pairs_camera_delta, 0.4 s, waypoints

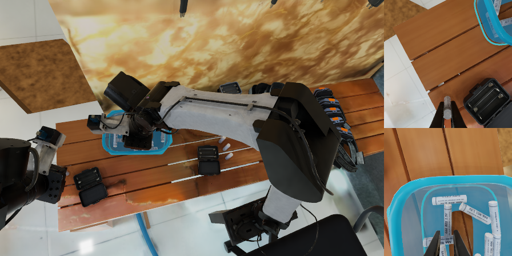R -171 29 600, -48 34 81, -1 -92 38, 18. L -318 103 521, -2 -9 100, 96 28 5, 10. Camera 615, 16 -38 -91

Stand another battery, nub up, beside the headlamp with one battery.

R: position x=-3 y=+0 z=+3 rotation rx=+0.4 ry=-0.2 rz=+0.1 grip=-1 | L: position x=+1 y=-5 z=+1 rotation rx=+1.4 ry=+0.4 rz=+0.1 grip=-4
